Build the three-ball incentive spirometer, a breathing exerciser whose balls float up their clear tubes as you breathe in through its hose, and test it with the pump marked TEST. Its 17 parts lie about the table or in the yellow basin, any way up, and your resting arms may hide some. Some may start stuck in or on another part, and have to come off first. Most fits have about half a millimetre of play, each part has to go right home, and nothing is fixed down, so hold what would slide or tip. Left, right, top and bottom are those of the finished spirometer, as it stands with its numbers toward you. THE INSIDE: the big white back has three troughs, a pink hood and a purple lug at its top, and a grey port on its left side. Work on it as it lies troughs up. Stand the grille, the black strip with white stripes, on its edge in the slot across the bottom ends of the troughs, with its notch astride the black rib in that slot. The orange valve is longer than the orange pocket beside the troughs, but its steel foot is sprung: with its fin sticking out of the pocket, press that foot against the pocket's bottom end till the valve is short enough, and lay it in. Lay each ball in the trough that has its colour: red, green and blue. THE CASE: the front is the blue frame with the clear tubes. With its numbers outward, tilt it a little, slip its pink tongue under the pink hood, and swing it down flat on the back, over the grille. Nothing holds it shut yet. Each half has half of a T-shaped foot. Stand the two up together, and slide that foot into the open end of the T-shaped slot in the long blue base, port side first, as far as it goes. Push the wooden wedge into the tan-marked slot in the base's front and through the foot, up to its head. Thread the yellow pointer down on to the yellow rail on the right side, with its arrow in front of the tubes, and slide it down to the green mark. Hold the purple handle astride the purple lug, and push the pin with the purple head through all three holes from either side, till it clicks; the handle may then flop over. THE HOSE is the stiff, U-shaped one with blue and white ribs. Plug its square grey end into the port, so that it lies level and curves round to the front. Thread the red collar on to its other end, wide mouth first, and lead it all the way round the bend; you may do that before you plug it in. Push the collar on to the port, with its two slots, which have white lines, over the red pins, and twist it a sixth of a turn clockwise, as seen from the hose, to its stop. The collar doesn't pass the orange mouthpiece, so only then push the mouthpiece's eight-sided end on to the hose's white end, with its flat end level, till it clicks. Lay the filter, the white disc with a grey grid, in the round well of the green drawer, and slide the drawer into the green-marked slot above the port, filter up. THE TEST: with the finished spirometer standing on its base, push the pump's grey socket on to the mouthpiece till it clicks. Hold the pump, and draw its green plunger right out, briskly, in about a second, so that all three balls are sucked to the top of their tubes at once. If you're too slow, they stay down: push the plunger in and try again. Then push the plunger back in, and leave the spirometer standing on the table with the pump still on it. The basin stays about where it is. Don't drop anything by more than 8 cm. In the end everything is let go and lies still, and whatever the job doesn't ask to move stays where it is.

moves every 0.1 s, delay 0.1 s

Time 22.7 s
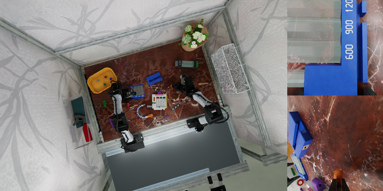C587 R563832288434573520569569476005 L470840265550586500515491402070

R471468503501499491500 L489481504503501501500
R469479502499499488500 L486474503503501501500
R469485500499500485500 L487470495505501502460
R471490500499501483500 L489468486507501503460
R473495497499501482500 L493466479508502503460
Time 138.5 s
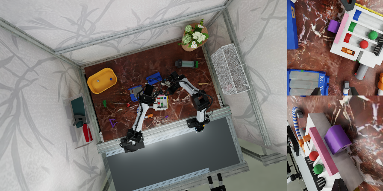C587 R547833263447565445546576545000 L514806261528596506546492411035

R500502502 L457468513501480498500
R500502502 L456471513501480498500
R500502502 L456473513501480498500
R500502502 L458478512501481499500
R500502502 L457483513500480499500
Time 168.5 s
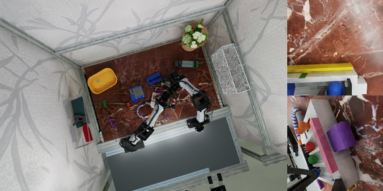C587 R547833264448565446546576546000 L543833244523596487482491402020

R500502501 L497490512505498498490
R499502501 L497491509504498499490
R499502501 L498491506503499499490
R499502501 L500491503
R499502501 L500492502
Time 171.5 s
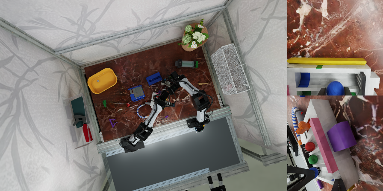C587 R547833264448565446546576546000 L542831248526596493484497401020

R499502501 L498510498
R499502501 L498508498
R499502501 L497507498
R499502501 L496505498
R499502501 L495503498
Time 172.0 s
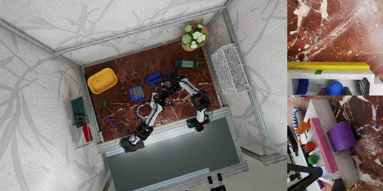C587 R547833264448565446546576546000 L543833248527596493484497401020

R499502501 L495501497
R499502501 L496500497
R499502501 L496500498
R499502501 L496500498
R499502501 L496500498
R499502501 L496500498
R499502501 L496500498
R499502501 L496500498
R499502501 L498499498
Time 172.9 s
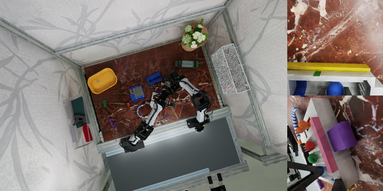C587 R547833264448566446546576546000 L542834248526596492484496401020

R499502501 L499499499
R499502501
R499502501
R499502501
R499502501 L501498500
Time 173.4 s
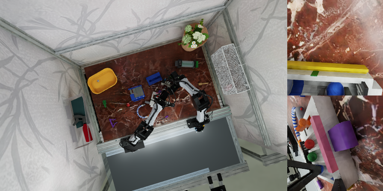C587 R547833264448566446546575547000 L541834248524597492485495401020

R499502501 L502498501
R499502501 L502498501
R499502501 L502498501
R499502501 L502498501
R499502501 L502498501501500499514
R499502501 L502499501501500499510
R499502501 L502499501501500499508
L504498503
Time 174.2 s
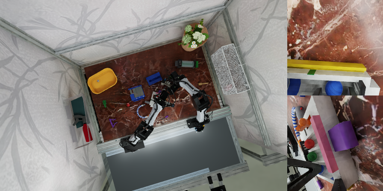C587 R547833264448566446546575547000 L541834247523597491485494401030

L504498503
L504498503
L504498503
L504498503
L503490503
L503481502
L503472502
L503464502
L504466503
L505473503502500497500
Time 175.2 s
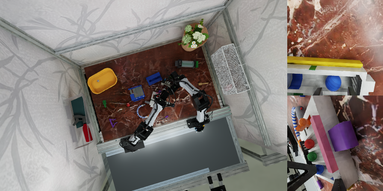C587 R547833264448566446546575547000 L540831247522597490485494401030

L504482502
L503487502
L504487503
L505487504502500497500
L505488504502500497500
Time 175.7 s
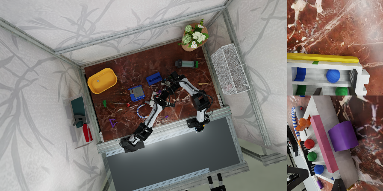C587 R547833264448566446546575547000 L540828247522597490485494401030

L504491502
L503494501
L502498500
L502500499
hold
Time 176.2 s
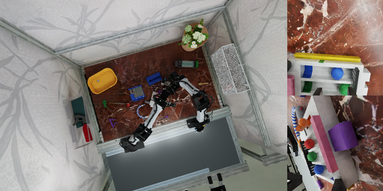C587 R547833264448566446546575547000 L541825248524597492485496401030

hold
hold
hold
R500495500 L498493501503493500484
R500488500 L495485503506485499484
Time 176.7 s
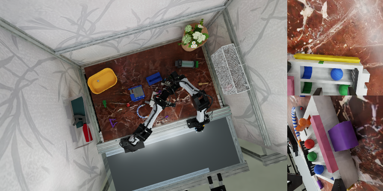C587 R547833264448566446546575547000 L541825248525597492485496401026

R514487504500503500500 L493481504509480498492
R528485508500506500500 L492482506511477498500
R528485508500506501500 L494491507508482499500
R535486509499510501500 L495498508508483500500
R530479506498512506500 L495501508508483500500
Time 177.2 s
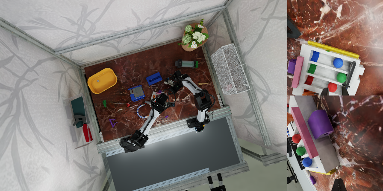C587 R557836267450571449553571546000 L539817247529595506507504400015

R527473505498514509500 L494501507508483501500
R521470508500519511500 L494496509510480500500
R514470509501522512500 L495494511512477499500
R496471504501525512500 L494496510513475499500
R480471502501526512500 L493496511513474498500
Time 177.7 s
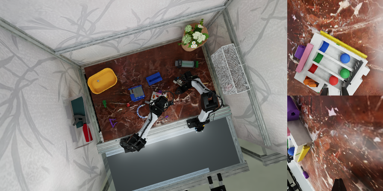C587 R572837268445573459564568535000 L535815248527594519529511405015

R460470500502527513500 L494498513513474498500
R445469500502526515500 L494498513513475498500
R444468501501521516500 L496499512512479499500
R443468502500518517500 L496500511511481499500
R443469502499516516500 L495500512511481499500
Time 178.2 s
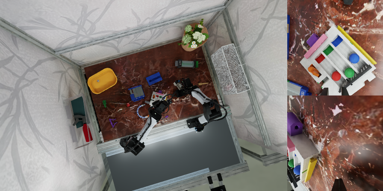C587 R563838265438575479573566519000 L533815248522591535554519418015

R442469497499513515500 L494501511512481499500
R453469497499509514500 L496500509510486499500
R469468501499506514500 L495501510511483499500
R481469503499503513500 L493501511513479498500
R485470500499499513500 L491504511514475498500
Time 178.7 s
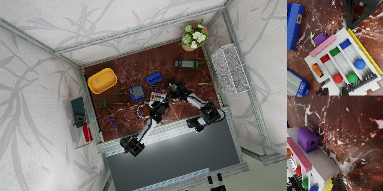C587 R551838265434574489574567508000 L531815249516588546569524431015

R486470497500497513500 L490505510515473498500
R486471496500496512500 L490505512516472498500
R487473495499496512500 L489507513517471498500
R490481492497496510500 L487512513516470498500
R493489492496496507500 L487516512515471499500
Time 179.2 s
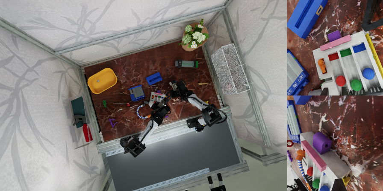C587 R549832266429571493570571509000 L528817250504581559586528457015

R495493492496496505500 L488517509512478500500
R496495494498497503500 L489516507510482501500
R498497496499498502500 L491513506509485502500
R499499498 L493514506508487502500
L493515504508488503500
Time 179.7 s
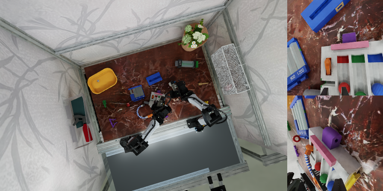C587 R547830265426566489566575508000 L526821251492575565594527480015

L493515504508489503500
L492515503508489503500
L492513503506492504500
L493511502505494505500
L494508502504496505500
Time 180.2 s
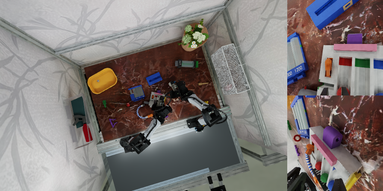C587 R547830264426566488565575508000 L525824252487573567596526491015

L495508501504497505500
L495508501503497505500
L495508501503498505500
L495507500503498505500
L496504500502499504500
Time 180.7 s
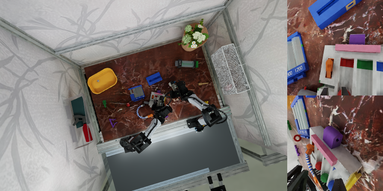C587 R547830264426566488565575509000 L524826252484571568596528494015

hold
hold
hold
hold
hold
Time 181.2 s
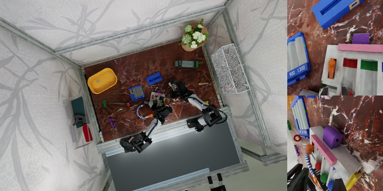C587 R547830264426566489566575509000 L524826252481569570595531495015

hold
R496503501500498500500 L497504504
R492505501500495500500 L493507508500502501500
R492505502500496500500 L493506507
R492508501499496500500 L492507508
R494512497498497500500 L494506510
R495512497497497500500 L496506509
R495511498498497501500 L497507508
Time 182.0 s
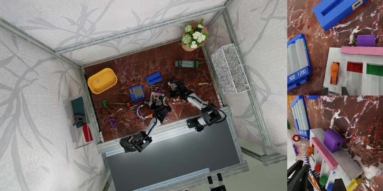C587 R546831265426567488566574512000 L521828254481568571595532495015

R495510499 L499508507
R495508500 L499507506
R495507499 L499507506
R495506499 L499507507
R495505499 L499507506
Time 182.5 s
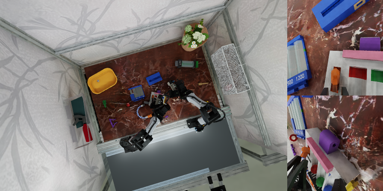C587 R546832265427567487566574513000 L521830256480568571594533495015

R496505498 L499505505
R496505498 L500503503
R496504498 L500502502
R497503499 L500502502
R499503499 L500502502
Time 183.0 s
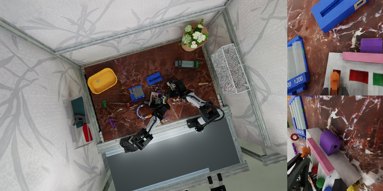C587 R545833265426565486564576513000 L521831257481568571594532495015

R500503499 L500502501
R501503499
R501503499
R501503499
R502503499
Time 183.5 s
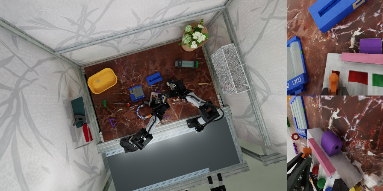C587 R544833265425565485563576513000 L521831258482569570595531493015

R502503499
R502503499
R502503499
R502503499
R502503499 L498499500501500501491
R502502499 L497499500501500501491
R502502499 L498499500
R501502499
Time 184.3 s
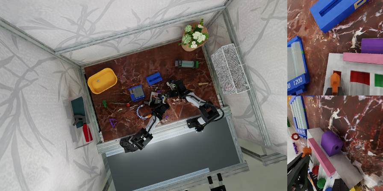C587 R544833265425565485563576513000 L520831258482568571594532494005

R501502498
R501502499
R501502498 L500499500500501499506
R501502498
R501502498
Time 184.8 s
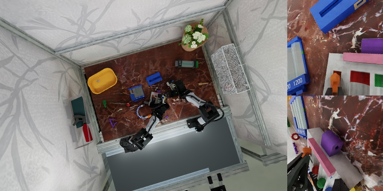C587 R544833265425565485563576513000 L520831258482568571594532493005

R501502499
R501502499
R501502499
R501502499
R501502499
R501502499
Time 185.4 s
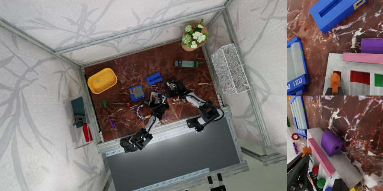C587 R544833265425565485563576513000 L520831258483568571595532493005

R501502499
R501502499 L499500500496501496500
R501501499 L499500501492502492500
R501501499 L499501501489503489500
R501501499 L499501501487503488500
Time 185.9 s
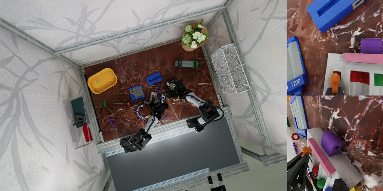C587 R544833265425565485563576513000 L520831258488572568596526491005

L499502501486503489500
L499502501486504489500
L499502501486504489500
L499502500486504489500
L500501500486504489500
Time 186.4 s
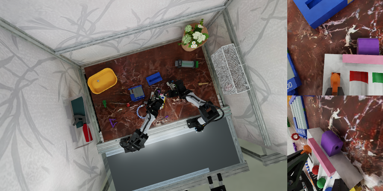C587 R544833265425565485563576513000 L519832259504583556599506484005

L500501499486504490500
L500501498486503495500
L500502498486502500500
L500504497487502503500
L500506495487501504500
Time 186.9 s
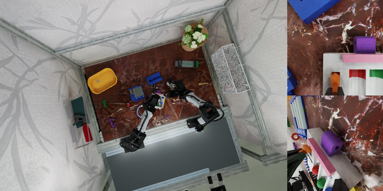C587 R544833265425565485563576513000 L519831259515590542598492482005

L499506493489501504500
L499506491490501504500
L498506491493501504500
L499506492494501504500
L499506493495501503500
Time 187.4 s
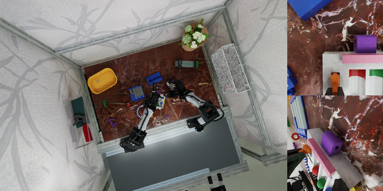C587 R544833265425565485563576513000 L519831259514593535598492483005

L499506494495501503500
L499506494495501503500
L499506494495501503500
L499506495496501503500
L499505495497501502500
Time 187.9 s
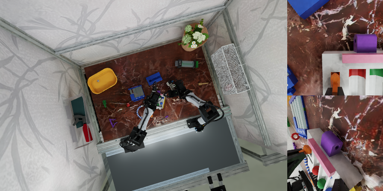C587 R544833265425565485563576513000 L519831259513593533598492483005

L499505495
L499503496
L499503497
L499502498
L499502498
L499502498
L499502498
L499502498
L499502498
L499502498
L499502499
L499502499
L499502499
hold
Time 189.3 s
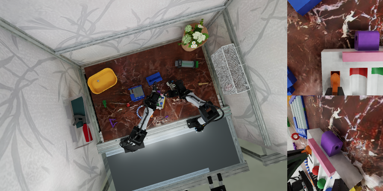C587 R544833265425565485563576513000 L519832258513594531598493482005

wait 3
L500501497499499502500
L500501496498499503500
L500501495497499503500
L501499496497498503500
L501498497498498502500
L500497497
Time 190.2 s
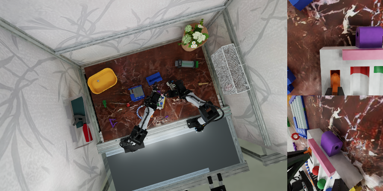C587 R544833265425565485563576513000 L519833257510595529598495482005

L500497498
L500497499
L500497499
L500497499
L500497499
L500497500
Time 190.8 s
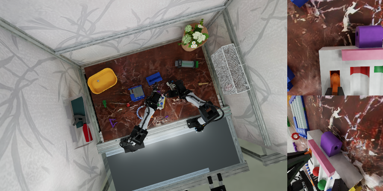C587 R544833265425565485563576513000 L519833256509596528598495483005

L500497501
L500497502
L500497502
L500497502
L500497503
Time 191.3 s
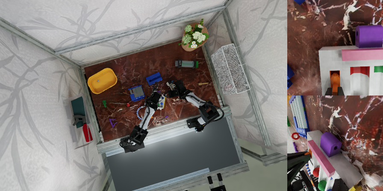C587 R544833265425565485563576513000 L519833256509596527599495485005

L500498502497500501500
L500499502494499501500
L500500501491498502500
L500501500490497501500
L501501499489496500500
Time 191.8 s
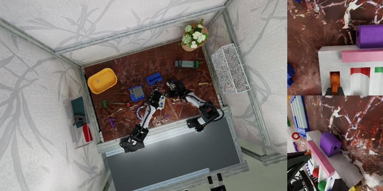C587 R544833265425564485563576513000 L519832256505598521599498485005

L501502498489496500500
L501503499489496499500
L501503499489497499500
L501504500489497498500
L501504500489497498500
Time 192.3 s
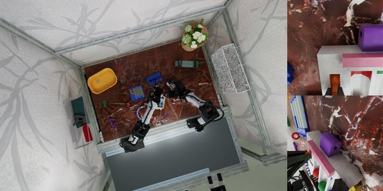C587 R544833265425564485563576513000 L519832256501600508599500487005

L501504500492498498500
L501503500495498497500
L501503500497498497500
L501503500498498497500
L501503500498498497500
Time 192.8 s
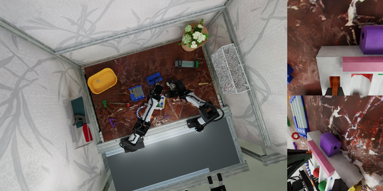C587 R544833265425564485563576513000 L519833256501600501599500488005

L501503500499499497500
L501502500
L501502500
L501502500
L501502500
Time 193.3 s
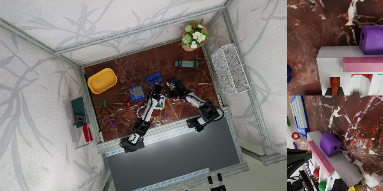C587 R544833265425564485563576513000 L519833256503600500599497489005

L501502501
L500502500
L500502500
L500504500500498500500
L500506499500497500500
L500506499500497500500
L500507500500497499500
L500506500500497499500
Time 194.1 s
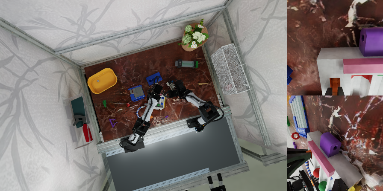C587 R544833265425565485563576513000 L519833257503600500599497489005

L501505501
L501505501
L501505501
L501505501
L501505501
L501505501
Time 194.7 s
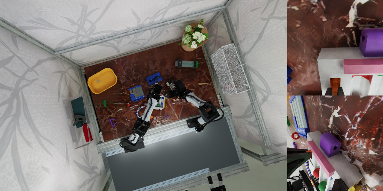C587 R544833265425565485563576513000 L519833257503600500599497490005

L501505501
L501505501
L501505501
L501505501
L501505501
L501505501
L501505501
L501505501
L501504501
L500502501
L500502501500500500514
L500502501500500500510
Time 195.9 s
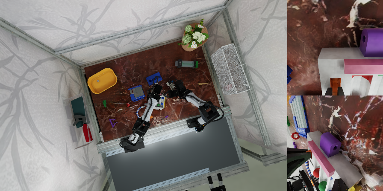C587 R544833265425565485563576513000 L519833256503600500600497491007

L501501502500500500505
L501500503
L501500503
L502500503
L501500503
L501500503
L501496503
L501492502
L501489502
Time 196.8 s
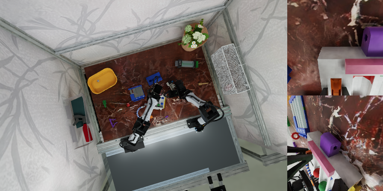C587 R544833265425565485563576513000 L519833256503600499600497491016

L501485502
L500475502
L501466504503501499500
L487468502504509498539
L473474498505517498539
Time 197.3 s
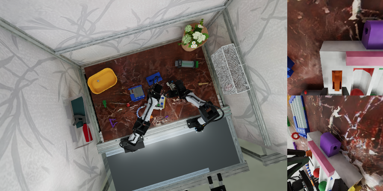C587 R544833265425565485563576513000 L518831255502600496600498491025

L473478497505516498521
L470476498507520498500
L471476501509524497500
L478478502509521497500
L473479503510523497500
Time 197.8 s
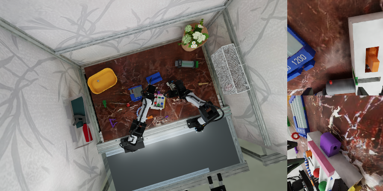C587 R544833265425565485563576513000 L505831250501600490597496474054

L470480504511525497500
L476481504510522498500
L472480505511523498500
L470482506511526498500
L475482504510522499500
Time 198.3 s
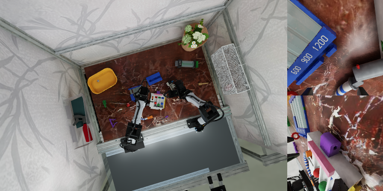C587 R544833265425565485563576513000 L493831247502599490588494453054

L470482504510524499500
L468483504511527499500
L475483504510523499500
L472483505510522500500
L475483507511523500500
